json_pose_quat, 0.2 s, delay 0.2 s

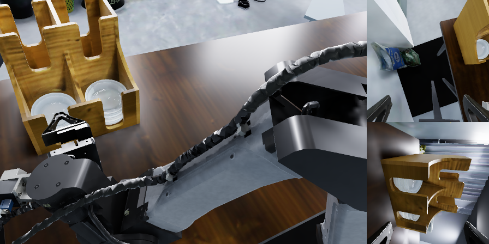R 260 88 128, 94 26 -22, 20 9 98, 93. L 278 361 313, 49 3 -87, 1 -100 -3, 93. Camera -83 7 554, 63 -21 -75, -21 -97 10
{"right": {"position": [0.260, 0.088, 0.128], "rotation": [0.388, 0.462, 0.628, 0.492], "gripper": 0.093}, "left": {"position": [0.278, 0.361, 0.313], "rotation": [0.015, -0.968, 0.001, -0.251], "gripper": 0.093}}

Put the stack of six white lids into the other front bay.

{"right": {"position": [0.259, 0.087, 0.141], "rotation": [0.383, 0.467, 0.618, 0.503]}}
